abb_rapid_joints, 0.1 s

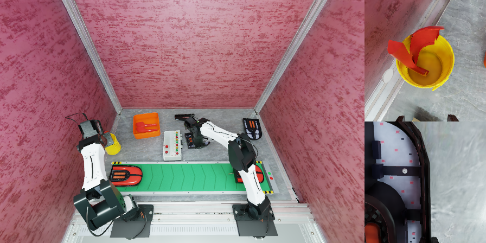R joints 38 130 109 -66 7 115, 369 -46 54, 11 -8 -99, -97 -23 -9, 3. L joints 29 75 64 -41 0 0, 308 479 204, 53 30 -79, 50 -87 0, 36. Camera -120 67 892, 64 -1 -77, -1 -100 1
T_ROB_R: MoveAbsJ [37.9,130.0,108.5,-66.0,6.7,114.5], vmax, fine, tool0;
T_ROB_R: g_MoveTo 3.4;
T_ROB_L: MoveAbsJ [29.4,75.2,64.4,-41.4,-0.2,-0.4], vmax, fine, tool0;
T_ROB_L: g_MoveTo 35.7;

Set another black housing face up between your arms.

T_ROB_R: MoveAbsJ [37.2,129.9,110.4,-68.3,11.3,115.2], vmax, fine, tool0;
T_ROB_R: g_MoveTo 0.0;
T_ROB_L: g_MoveTo 34.4;
